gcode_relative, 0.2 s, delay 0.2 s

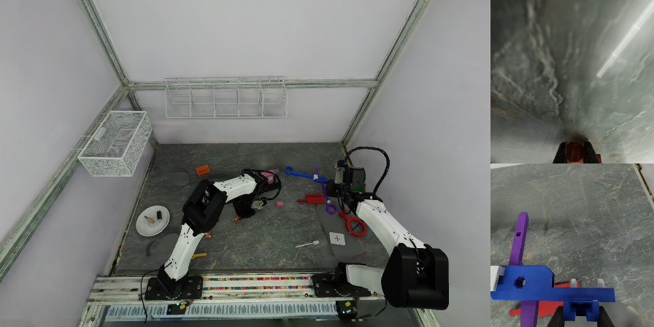R 354 -338 149, 70 -10 -71, -14 -99 0, 26. L 278 70 16, -11 25 -96, -91 -41 0, 14. Camera -114 58 871, 64 -2 -77, -2 -100 1

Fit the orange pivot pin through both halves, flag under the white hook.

T1 G91 G1 X-2.8 Y4.6 Z-1.5 A0.1 B0.2 C2.8 S14.1
T2 G91 G1 X-1.1 Y-1.9 Z7.1 A-0.8 B-0.4 C0.4 S0.0
